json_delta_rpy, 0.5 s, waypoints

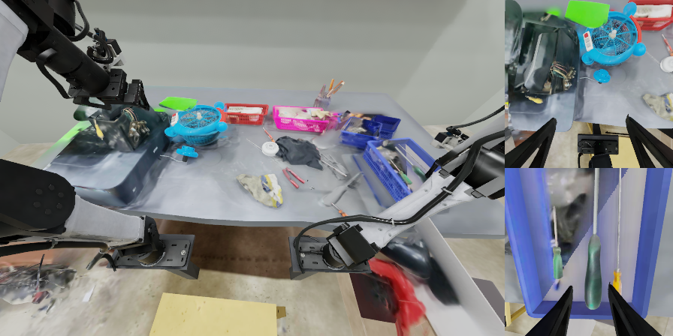R 232 -641 112, 25 2 -97, 10 -99 1, 46. L 276 307 307, 48 0 -88, 2 -100 1, 92. Camera -113 -16 542, 63 -1 -77, 1 -100 2

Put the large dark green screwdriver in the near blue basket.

{"right": {"position": {"x": -9.2, "y": 26.0, "z": 76.3}, "rotation": {"roll": -0.2, "pitch": -1.3, "yaw": -0.4}, "grip": 0.60}, "left": {"position": {"x": 0.1, "y": -0.1, "z": 0.2}, "rotation": {"roll": 0.0, "pitch": -0.1, "yaw": -0.1}}}
